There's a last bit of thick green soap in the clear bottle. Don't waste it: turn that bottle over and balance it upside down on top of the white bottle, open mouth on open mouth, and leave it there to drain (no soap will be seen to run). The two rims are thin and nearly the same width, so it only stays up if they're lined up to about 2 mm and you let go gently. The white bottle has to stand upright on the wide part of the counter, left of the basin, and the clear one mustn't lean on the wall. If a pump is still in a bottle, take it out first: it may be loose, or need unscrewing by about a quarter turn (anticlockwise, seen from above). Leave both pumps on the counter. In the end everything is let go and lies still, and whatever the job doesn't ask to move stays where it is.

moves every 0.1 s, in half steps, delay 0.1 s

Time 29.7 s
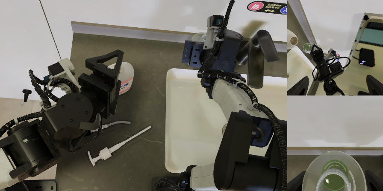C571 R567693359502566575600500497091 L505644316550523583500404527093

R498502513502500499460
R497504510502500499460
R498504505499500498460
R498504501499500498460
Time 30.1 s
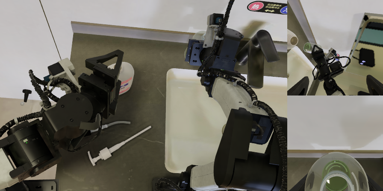C571 R567693361502565576600500497070 L505644316550523583500404527093

R500504500497500499460
R502474493497502503490
R502444487496502508490
R502446487498502507490
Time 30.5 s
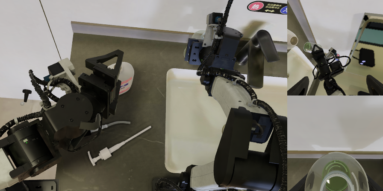C571 R567692361501566575600501497070 L505644316550523583500404527093

R501428468499502520490
R499424449496502531490
R498434448495502534490
R500428442495504540490
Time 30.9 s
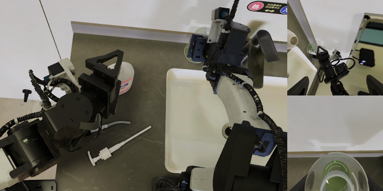C571 R567684358497566575600508496070 L505644316550523583500404527093

R495430434492502548490
R492448443493500539490
R488440438492500543490
R483436430492500548490
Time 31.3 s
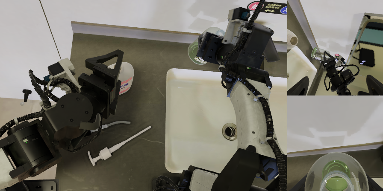C571 R568675353488566574596525492070 L505644316550523583500404527093

R483426423491500557490
R477418421493502558490
R459424423493500562490
R446434424491498563490
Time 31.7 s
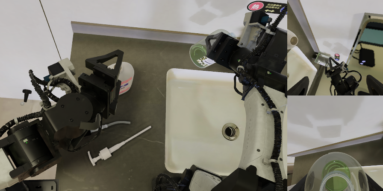C571 R569665345476564573588546488070 L505644316550523583500404527093

R436440430490498565490
R431442434490498565490
R421444442492500565490
R414446446492502565490
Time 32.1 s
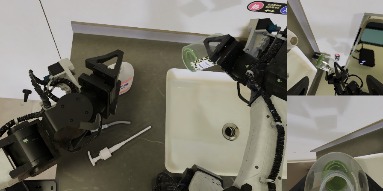C571 R562658338460558571572568484070 L505644316550523583500404527093

R402452453492502565490
R392468456490500565490
R420486468491500550490
R425484476493502550490
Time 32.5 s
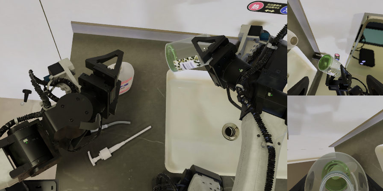C571 R549651333448548570551584480070 L505644316550523583500404527093

R424480483496504548490
R430482483498500541490
R434476484500504540490
R443474491501506538490
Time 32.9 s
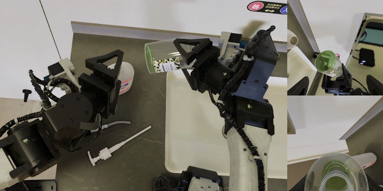C571 R538650331439540569532591476070 L505644316550523583500404527093

R440480488500506536490
R465482492501508525490
R478482497501510521490
R482484498502510518490
